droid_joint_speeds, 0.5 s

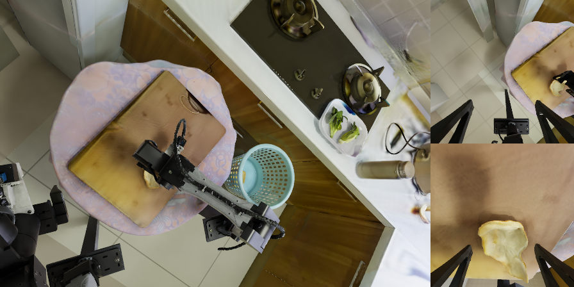R joints 43 111 81 -60 0 88, 262 -8 57, -1 0 -100, -71 -71 1, 93. L joints 14 77 99 -85 7 12, 274 298 312, 46 -1 -89, 0 -100 1, 93. Camera 324 150 969, -2 -38 -92, -17 -91 38

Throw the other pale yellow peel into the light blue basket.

[0.00, 0.03, -0.07, 0.11, 0.00, 0.00, 0.00, 0.00, 0.00, 0.00, 0.00, 0.00, 0.00, 0.00]
